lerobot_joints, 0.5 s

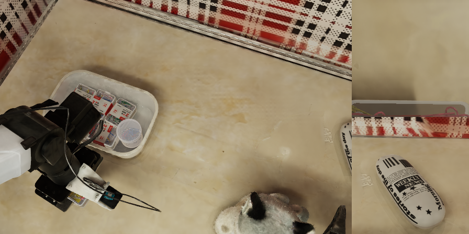R joints 3 90 15 63 4 -2, 378 -303 110, 98 -4 -22, -3 -100 5, 90. L joints -12 93 63 -62 4 87, 258 237 73, -5 -8 -100, -99 16 4, 68. Camera 169 -13 787, 38 16 -91, 36 -93 -1
{"right_j1.pos": 2.5, "right_j2.pos": 89.9, "right_j3.pos": 15.2, "right_j4.pos": 62.7, "right_j5.pos": 4.2, "right_j6.pos": -1.5, "right_grip.pos": 100, "left_j1.pos": -12.1, "left_j2.pos": 92.8, "left_j3.pos": 62.9, "left_j4.pos": -62.2, "left_j5.pos": 4.3, "left_j6.pos": 86.9, "left_grip.pos": 75}

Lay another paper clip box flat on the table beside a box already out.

{"right_j1.pos": 2.5, "right_j2.pos": 89.9, "right_j3.pos": 15.2, "right_j4.pos": 62.7, "right_j5.pos": 4.2, "right_j6.pos": -1.5, "right_grip.pos": 100, "left_j1.pos": -12.1, "left_j2.pos": 94.7, "left_j3.pos": 52.5, "left_j4.pos": -47.9, "left_j5.pos": 5.5, "left_j6.pos": 86.6, "left_grip.pos": 55}
